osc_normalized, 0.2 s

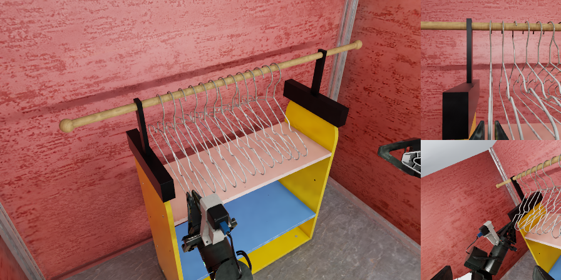R 215 -102 627, 56 81 17, 77 -43 -47, 71. L 409 188 508, 89 -2 46, -2 -100 1, 10. Camera -2 351 952, 73 -37 -57, -47 -88 -3

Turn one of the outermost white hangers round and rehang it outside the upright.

[0.000, 0.000, 0.000, 0.000, 0.000, 0.000, -0.51, 0.001, 0.000, -0.007, 0.001, 0.007, 0.000, 0.80]
